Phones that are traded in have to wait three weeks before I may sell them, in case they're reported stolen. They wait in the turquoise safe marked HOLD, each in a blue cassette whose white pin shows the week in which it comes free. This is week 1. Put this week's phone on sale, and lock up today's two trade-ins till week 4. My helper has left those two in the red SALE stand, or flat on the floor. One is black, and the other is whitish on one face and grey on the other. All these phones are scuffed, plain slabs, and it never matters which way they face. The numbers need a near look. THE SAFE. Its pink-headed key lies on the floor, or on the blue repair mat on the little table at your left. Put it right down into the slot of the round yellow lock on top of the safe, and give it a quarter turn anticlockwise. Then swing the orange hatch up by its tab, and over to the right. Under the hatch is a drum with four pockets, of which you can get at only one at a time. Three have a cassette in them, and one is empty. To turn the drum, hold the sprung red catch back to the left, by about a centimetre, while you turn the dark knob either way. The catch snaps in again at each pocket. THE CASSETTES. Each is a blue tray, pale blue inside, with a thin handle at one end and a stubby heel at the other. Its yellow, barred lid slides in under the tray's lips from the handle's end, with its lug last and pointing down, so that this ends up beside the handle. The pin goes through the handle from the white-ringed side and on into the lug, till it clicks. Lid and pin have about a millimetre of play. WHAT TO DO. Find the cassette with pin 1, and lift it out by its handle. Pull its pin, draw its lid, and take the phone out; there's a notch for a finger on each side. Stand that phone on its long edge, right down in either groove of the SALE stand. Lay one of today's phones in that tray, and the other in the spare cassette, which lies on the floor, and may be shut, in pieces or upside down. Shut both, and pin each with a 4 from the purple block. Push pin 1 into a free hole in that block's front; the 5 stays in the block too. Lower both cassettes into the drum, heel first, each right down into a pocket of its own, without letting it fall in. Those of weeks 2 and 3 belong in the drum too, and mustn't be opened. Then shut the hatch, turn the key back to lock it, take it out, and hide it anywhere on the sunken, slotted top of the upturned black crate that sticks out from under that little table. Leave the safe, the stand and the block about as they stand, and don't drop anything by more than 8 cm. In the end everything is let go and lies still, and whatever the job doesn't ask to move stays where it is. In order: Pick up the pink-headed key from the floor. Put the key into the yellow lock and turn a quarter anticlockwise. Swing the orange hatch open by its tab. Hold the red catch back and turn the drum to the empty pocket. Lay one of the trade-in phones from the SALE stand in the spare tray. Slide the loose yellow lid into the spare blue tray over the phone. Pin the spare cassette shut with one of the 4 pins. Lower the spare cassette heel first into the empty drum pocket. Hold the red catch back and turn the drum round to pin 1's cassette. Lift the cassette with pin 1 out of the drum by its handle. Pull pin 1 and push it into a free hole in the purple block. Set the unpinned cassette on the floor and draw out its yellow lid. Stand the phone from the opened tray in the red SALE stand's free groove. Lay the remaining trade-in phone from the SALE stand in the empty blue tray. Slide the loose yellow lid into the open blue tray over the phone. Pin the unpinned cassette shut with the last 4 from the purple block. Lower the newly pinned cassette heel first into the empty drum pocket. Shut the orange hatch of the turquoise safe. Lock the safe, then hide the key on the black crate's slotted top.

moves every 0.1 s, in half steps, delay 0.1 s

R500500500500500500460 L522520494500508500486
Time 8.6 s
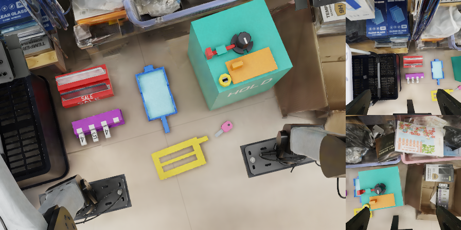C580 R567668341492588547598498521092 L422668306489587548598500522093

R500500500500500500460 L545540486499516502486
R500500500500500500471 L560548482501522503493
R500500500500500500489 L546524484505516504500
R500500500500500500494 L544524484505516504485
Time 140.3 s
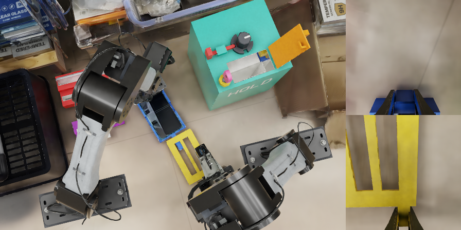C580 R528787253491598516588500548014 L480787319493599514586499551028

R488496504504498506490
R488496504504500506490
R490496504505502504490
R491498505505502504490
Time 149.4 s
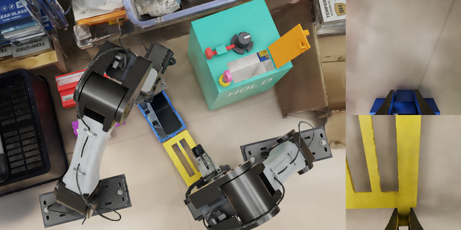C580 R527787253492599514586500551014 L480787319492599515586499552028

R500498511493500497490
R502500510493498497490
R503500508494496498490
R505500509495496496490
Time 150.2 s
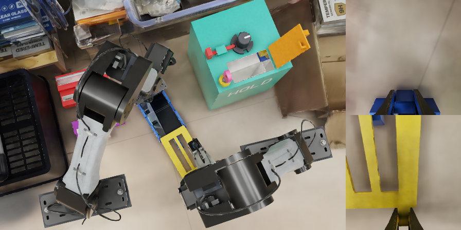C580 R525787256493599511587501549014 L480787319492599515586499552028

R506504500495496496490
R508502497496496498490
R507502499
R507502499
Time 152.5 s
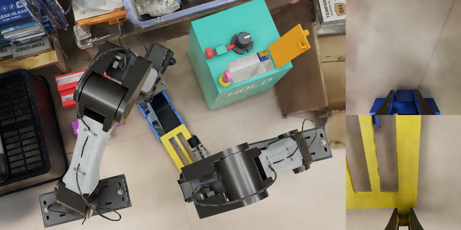C580 R525787257494600508586501551014 L480787319492599515585499552028

R489502517
R487502516
R487502516502502501500
R485500515
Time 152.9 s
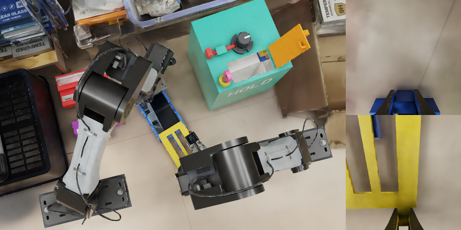C580 R524787260494600508586501552014 L480787319491599515585499552028

R484500517
R484500517504502502500
R485500515
R489500511
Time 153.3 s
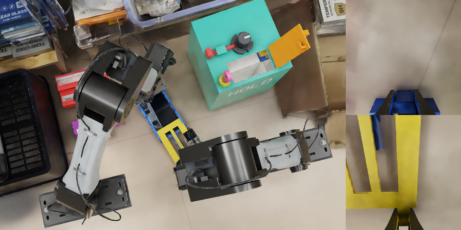C580 R523787262494600507586501552014 L480787319491599515585499553028

R491500507
R491500505
R491500505
R491500505
R490500504
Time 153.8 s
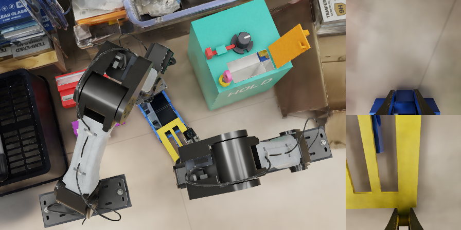C580 R523787262494600508586501552014 L480787319491599515585499553028

R492500503
R493500501
R495500502
R495500502
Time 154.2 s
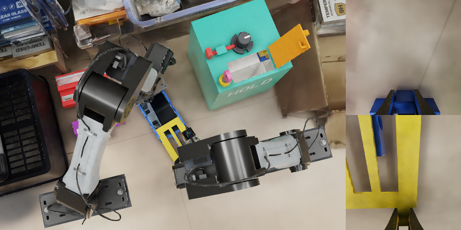C580 R522787263494599509586501552014 L480787319491598515585499553028

R496498500
hold
R496498500
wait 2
R487500521505500504500
R477500540510498506500
R471500555514496508500
R472502562517494507500
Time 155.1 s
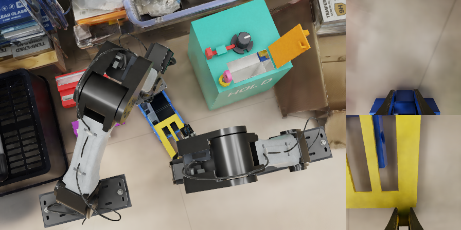C580 R520787266492599510586501550014 L480787319491598515585499553028

R469502565515494506500
R465500568515496506500
R467500564511494505500
R465500563509494504500
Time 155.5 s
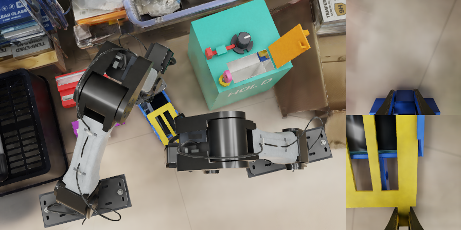C580 R515787274490598515586502551014 L480787319491598515585499553028

R467500558507496503500
R470498550506496502500
R477498540504496502500
R480500533
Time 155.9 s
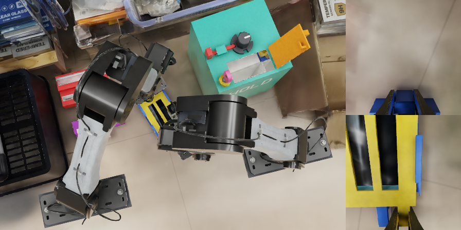C580 R510787283488598517586501552014 L480787319491598516585499553028

R481500529
R482500527
R483500521
R485500515
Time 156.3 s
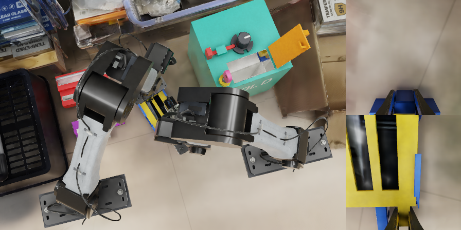C580 R509787286489598516585501553014 L480787319491598516585499553028

R487500510507500503500
R491500505507500503500 L502500496
R494500500507500503500 L502500496
R495502496505500504500
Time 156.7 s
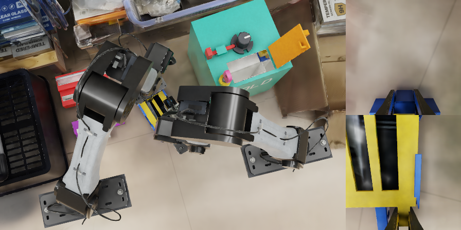C580 R509788286489598516585501553014 L480787319491598516585499553028

R499502493505502504500
R499502493
R500500494
R502500496 L502500496
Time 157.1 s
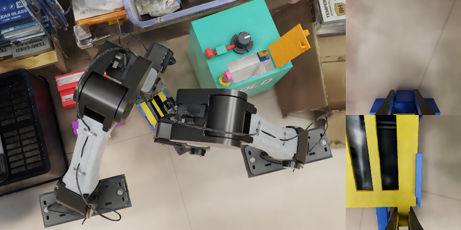C580 R509788285489598518585500552014 L480787319491598516585499553028

R502500496
R502500496
R502500496
R503500497
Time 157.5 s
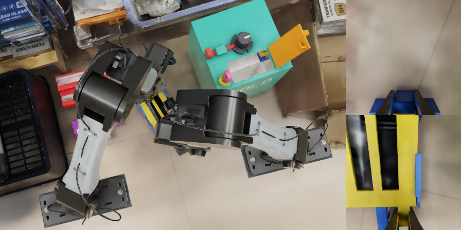C580 R508788285488598518586501552014 L480787319491598516585499552028

R503500497
R503500497
hold
R503502497
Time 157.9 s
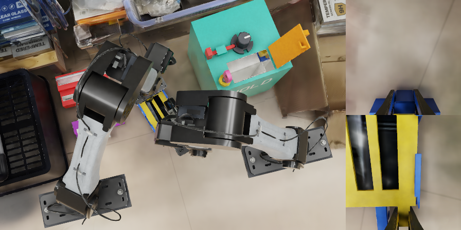C580 R508788285487597519586501552014 L480787319491598516586499552028

hold
hold
hold
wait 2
R503502499498498499514
